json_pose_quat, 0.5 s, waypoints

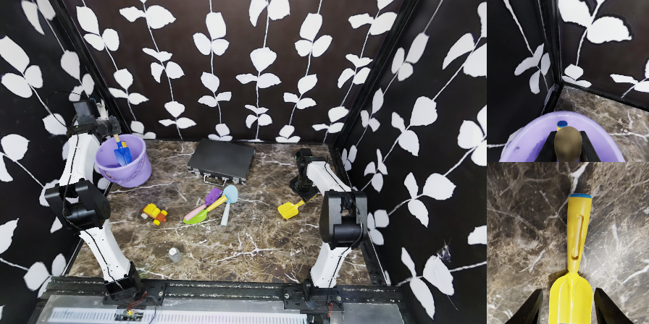R 365 -307 75, 10 -10 -99, -80 -59 -2, 51. L 553 490 280, 79 25 -57, 32 -95 3, 21. Camera -124 -55 875, 64 0 -77, 2 -100 2
{"right": {"position": [0.365, -0.307, 0.075], "rotation": [0.023, 0.890, -0.450, 0.069], "gripper": 0.051}, "left": {"position": [0.553, 0.490, 0.280], "rotation": [0.062, -0.873, -0.149, -0.461], "gripper": 0.021}}

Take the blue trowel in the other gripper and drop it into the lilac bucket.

{"right": {"position": [0.363, -0.314, 0.079], "rotation": [0.041, 0.886, -0.457, 0.071]}, "left": {"position": [0.554, 0.498, 0.209], "rotation": [0.075, -0.869, -0.146, -0.467], "gripper": 0.000}}
